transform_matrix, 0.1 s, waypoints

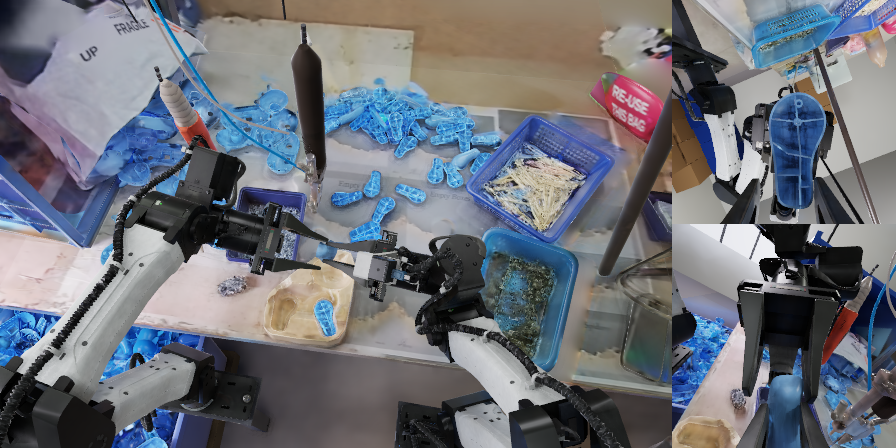R 198 16 254, 6 100 5, 87 -8 48, 22. L 190 39 268, 3 -94 -35, 92 -11 38, 38. Camera -78 -44 851, 48 9 -87, 16 -99 -2
right matrix: -0.486 0.872 0.061 0.198 -0.015 -0.078 0.997 0.016 0.874 0.483 0.051 0.254; gripper: 0.022
left matrix: 0.390 0.920 0.030 0.190 0.331 -0.110 -0.937 0.039 -0.859 0.376 -0.347 0.268; gripper: 0.038

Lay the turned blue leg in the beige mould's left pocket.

right matrix: -0.488 0.870 0.075 0.199 -0.013 -0.093 0.996 0.015 0.873 0.485 0.056 0.255; gripper: 0.011
left matrix: 0.402 0.915 0.043 0.194 0.337 -0.105 -0.936 0.039 -0.851 0.390 -0.350 0.268; gripper: 0.039
